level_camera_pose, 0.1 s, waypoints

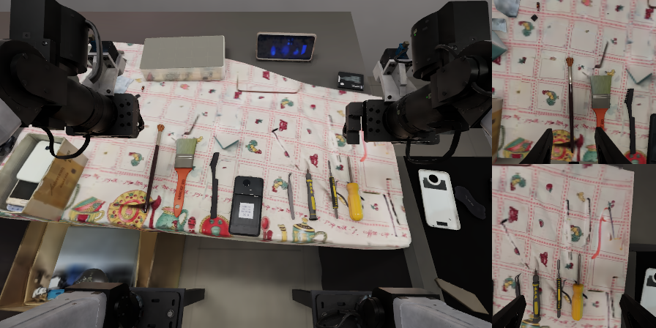R 231 394 252, 0 93 36, 100 0 -2, 94. L -225 384 265, 0 91 41, 100 0 -2, 43. Camera 551, -1 90 43, 100 1 0
R558598313500593536600500498094 L444596316500591541600500498043

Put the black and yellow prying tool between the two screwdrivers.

R558596314500592539600500498095 L444596316501592540600500497043
